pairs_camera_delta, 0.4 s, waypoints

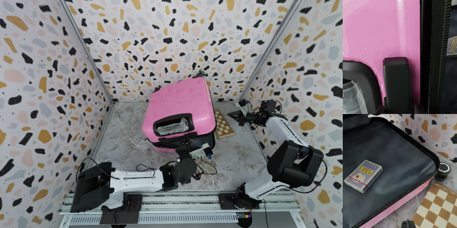R 365 4 758, -70 -16 69, 64 -58 51, 0. L 79 121 601, 18 -72 67, 37 68 64, 27. Camera 802, 1 -64 -77

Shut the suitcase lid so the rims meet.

R: position x=+0 y=+0 z=+0 | L: position x=+33 y=+46 z=+51 rotation rx=-2.9 ry=-8.7 rz=+9.1 grip=-27
